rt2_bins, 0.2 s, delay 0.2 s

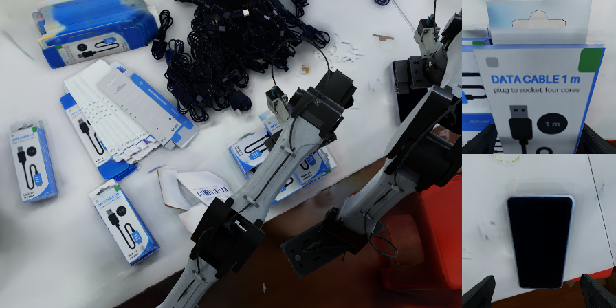R 182 -526 65, -1 2 -100, -44 -90 -2, 92. L 197 -230 63, -2 3 -100, 1 -100 -3, 82. Camera 75 -6 1078, 17 -10 -98, -49 -87 0

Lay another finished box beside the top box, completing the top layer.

0 128 128 128 128 128 128 0 131 127 154 114 123 129 28
